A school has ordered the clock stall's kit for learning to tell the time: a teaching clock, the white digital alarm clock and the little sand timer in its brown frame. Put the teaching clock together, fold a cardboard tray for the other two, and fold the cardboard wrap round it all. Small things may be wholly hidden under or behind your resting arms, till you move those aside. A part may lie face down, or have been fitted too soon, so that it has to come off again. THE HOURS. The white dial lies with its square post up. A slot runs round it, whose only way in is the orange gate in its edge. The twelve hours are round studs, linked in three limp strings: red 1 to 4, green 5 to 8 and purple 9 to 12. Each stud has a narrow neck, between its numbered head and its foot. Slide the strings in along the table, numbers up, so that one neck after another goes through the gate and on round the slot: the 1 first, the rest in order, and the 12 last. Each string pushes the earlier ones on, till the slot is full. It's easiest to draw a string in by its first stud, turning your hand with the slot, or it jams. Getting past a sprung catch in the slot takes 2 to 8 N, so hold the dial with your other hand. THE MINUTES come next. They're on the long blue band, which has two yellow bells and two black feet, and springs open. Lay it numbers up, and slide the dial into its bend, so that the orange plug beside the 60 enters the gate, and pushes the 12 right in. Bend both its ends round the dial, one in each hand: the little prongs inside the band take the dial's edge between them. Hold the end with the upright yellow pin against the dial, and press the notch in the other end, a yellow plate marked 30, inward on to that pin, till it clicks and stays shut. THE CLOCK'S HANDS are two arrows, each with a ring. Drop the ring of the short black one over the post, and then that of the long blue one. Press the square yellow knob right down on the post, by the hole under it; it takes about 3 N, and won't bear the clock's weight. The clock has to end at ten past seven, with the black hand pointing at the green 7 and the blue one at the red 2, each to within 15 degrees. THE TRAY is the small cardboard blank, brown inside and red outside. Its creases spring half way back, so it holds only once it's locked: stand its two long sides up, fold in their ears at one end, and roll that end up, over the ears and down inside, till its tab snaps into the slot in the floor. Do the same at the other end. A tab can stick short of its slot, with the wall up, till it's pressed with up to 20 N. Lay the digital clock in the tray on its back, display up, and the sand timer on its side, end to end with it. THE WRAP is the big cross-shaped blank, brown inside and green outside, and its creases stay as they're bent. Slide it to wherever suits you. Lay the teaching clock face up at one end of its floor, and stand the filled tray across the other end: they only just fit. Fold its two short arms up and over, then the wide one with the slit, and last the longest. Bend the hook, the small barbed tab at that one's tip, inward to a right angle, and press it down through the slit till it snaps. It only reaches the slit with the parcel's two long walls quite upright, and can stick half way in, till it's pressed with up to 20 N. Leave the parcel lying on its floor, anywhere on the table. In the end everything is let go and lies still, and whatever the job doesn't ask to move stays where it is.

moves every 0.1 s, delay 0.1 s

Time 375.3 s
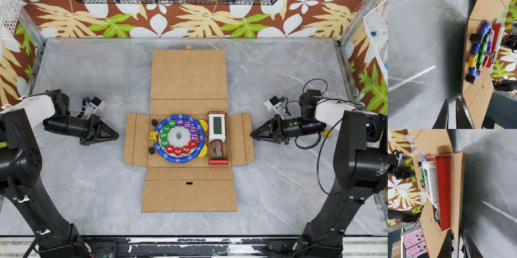C566 R546705336413550503550587503011 L439706333581558501558419501005

R515515497497498494495 L502508501
R508522497497498491500 L504518501
R497522498497498492500 L511518500
R491520498497499493500 L518513499
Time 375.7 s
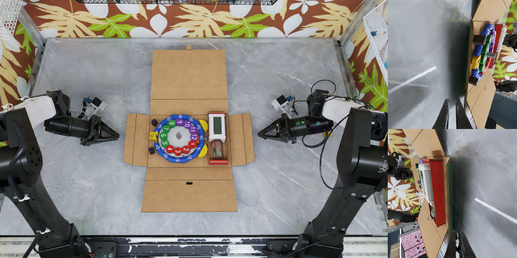C566 R549707337415553503553585503004 L439711333581558501558419501005

R485515497497499495505 L520502502500500499505
R485510496497500496505 L521495503501500499505
R489501499498501496514 L518487503501499499514
R492494501499501496512 L515482502500498499512
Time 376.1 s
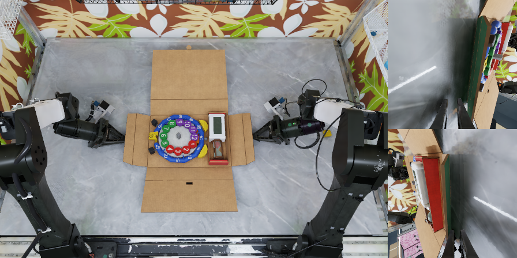C566 R544709335416555500555584501016 L445712333582558500558418501016

R491488502501501497523 L514476503501498499523
R489485501501501498517 L515476502501499500517
R485487501501500498515 L519476501501499499515
R483490500500500498507 L522476501501499499507
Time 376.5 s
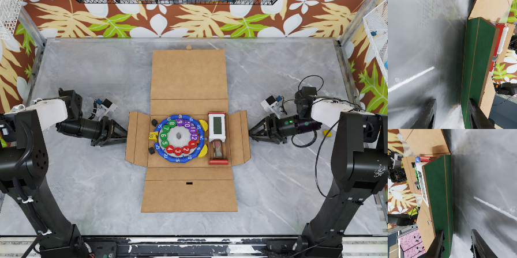C566 R541705336417556501556583501038 L447708333581558500558419501038

R480492500 L526478501
R478494500 L527480501
R477496500 L528483502
R477498500 L528485502
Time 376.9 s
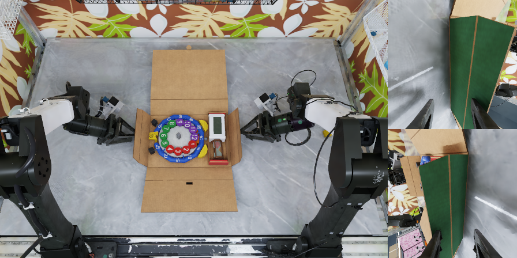C566 R534702336417556500556583502041 L455705333581559500559419501041

R479501501 L526487502
R481502501 L525488502
R484504502 L522489502
R486504502 L521490502502500498500
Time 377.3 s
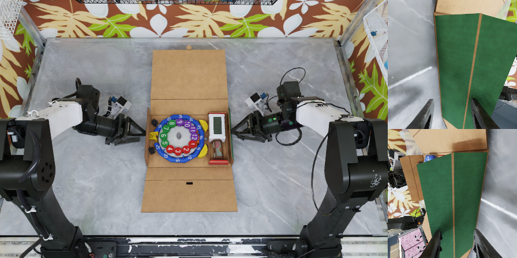C566 R529702335417555499555583500041 L459705333581559500559419503041

R487505502 L521492502503501498500
R487506502 L522493501503502498500
R489507501 L520496500503502498500
R490509501 L519499500503502498500
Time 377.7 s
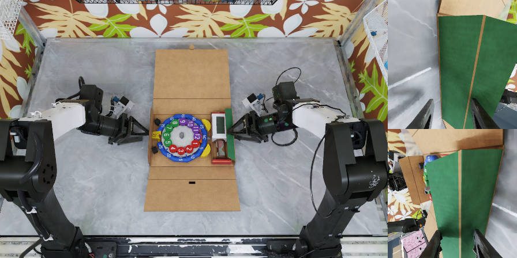C566 R527703335417556500556583498041 L461706334581559501559419505041

R490512501503499499500 L519501499504503498500
R490514501503498499500 L519503499504503498500
R490515501503498499500 L519503499503503498500
R491518500503498499500 L518504498503504498500
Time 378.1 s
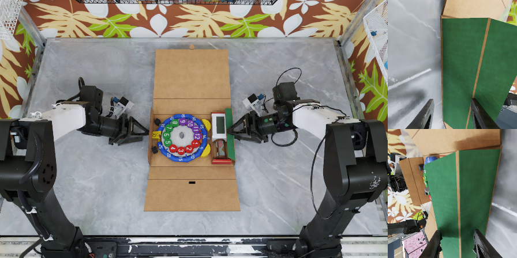C566 R527703336417556501555583497041 L460707334581559503559419505041

R491521500503498498500 L518506498502504498500
R491521500504497498500 L518506497502504498500
R491520500503497498500 L518505497502504498500
R491520500503497497500 L518506497502504498500
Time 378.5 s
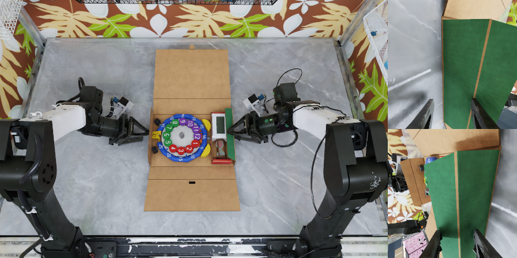C566 R527703336416555501555584496041 L461707334581559503559419504041

R491520500503497497500 L518505497502504498500
R491520500503497497500 L518505497502504498500
R491520500503497497500 L518504496501504498500
R491520500503497497500 L518503496501504498500
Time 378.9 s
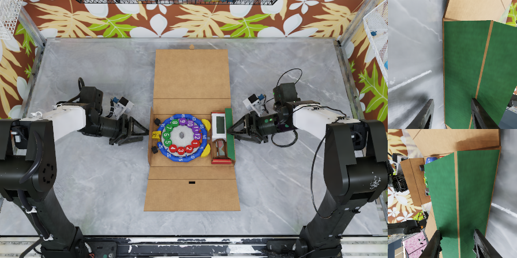C566 R527703336416555502555584497041 L460707335581559504559419503041

R491520500503497497500 L518503496501504498500
R491520500503497497500 L518503496500504498500
R491520500503497497500 L518503495500504498500
R491520500503497497500 L518503495500504498500
R491520500503497497500 L518503495500505498500
R491520500503497497500 L518503495500505498500
R491520500503497497500 L518503496500504498500
R491520500503497497500 L518502496500504498500
